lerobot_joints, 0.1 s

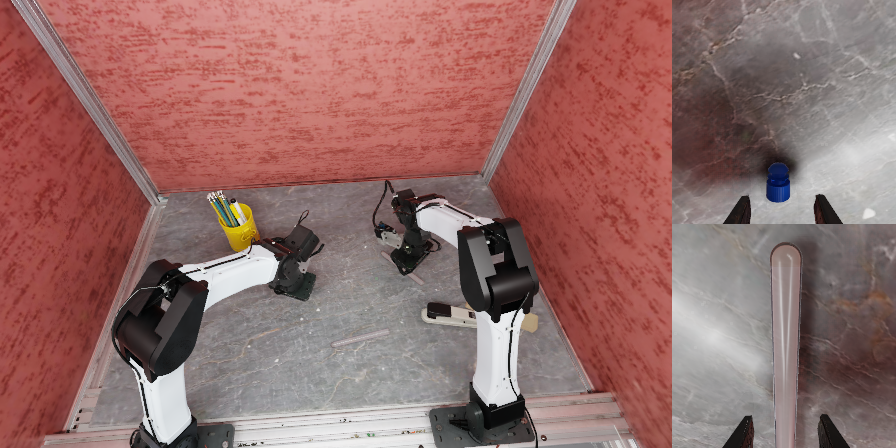R joints 11 121 87 -57 -1 -30, 379 -227 31, -1 -1 -100, 66 -75 0, 38. L joints -36 113 74 -39 -4 -14, 330 72 31, 21 -7 -98, -38 -93 -1, 38. Camera -72 -15 816, 62 -3 -79, -6 -100 -2
{"right_j1.pos": 11.3, "right_j2.pos": 120.5, "right_j3.pos": 86.7, "right_j4.pos": -57.1, "right_j5.pos": -0.7, "right_j6.pos": -29.8, "right_grip.pos": 41, "left_j1.pos": -35.5, "left_j2.pos": 112.9, "left_j3.pos": 74.3, "left_j4.pos": -38.8, "left_j5.pos": -3.9, "left_j6.pos": -13.5, "left_grip.pos": 40}

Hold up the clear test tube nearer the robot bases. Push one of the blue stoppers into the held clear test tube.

{"right_j1.pos": 11.3, "right_j2.pos": 121.0, "right_j3.pos": 84.0, "right_j4.pos": -53.6, "right_j5.pos": -0.8, "right_j6.pos": -29.1, "right_grip.pos": 40, "left_j1.pos": -35.3, "left_j2.pos": 113.7, "left_j3.pos": 71.8, "left_j4.pos": -35.5, "left_j5.pos": -3.9, "left_j6.pos": -13.3, "left_grip.pos": 40}
